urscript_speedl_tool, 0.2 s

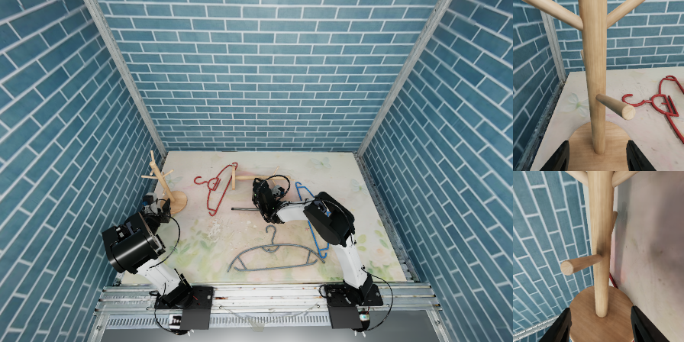R 14 809 582, -23 36 90, -4 93 -38, 51. L -388 770 462, 4 14 99, 100 1 -4, 50. Camera 892, 1 77 64, 100 -2 0

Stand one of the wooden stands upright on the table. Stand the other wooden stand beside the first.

speedl(in_tool([0.009, 0.001, 0.095, 0.04, 0.04, -0.02]), a=5) # right
rq_move(116) # right
speedl(in_tool([0.001, -0.019, 0.095, -0.12, 0.00, 0.03]), a=5) # left
rq_move(118) # left
